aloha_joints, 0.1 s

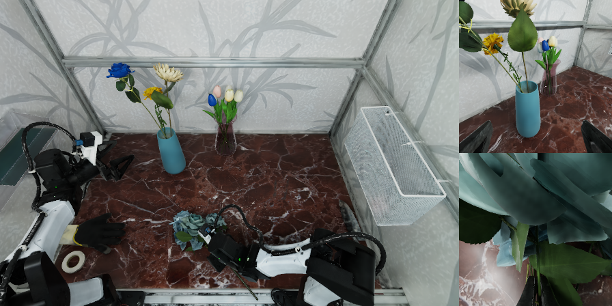R joints 68 86 28 10 12 13, 166 -2 32, 45 52 -73, 76 -65 -1, 3. L joints 19 73 49 13 58 8, 378 282 299, 76 -64 -10, -65 -76 2, 95. Camera -115 -63 885, 64 0 -77, 0 -100 0
[0.338, 1.272, 0.857, 0.235, 1.019, 0.135, 1.00, 1.180, 1.493, 0.492, 0.178, 0.213, 0.233, 0.03]

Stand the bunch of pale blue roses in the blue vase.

[0.338, 1.272, 0.857, 0.235, 1.019, 0.135, 1.00, 1.184, 1.390, 0.570, -0.020, 0.216, 0.238, 0.00]
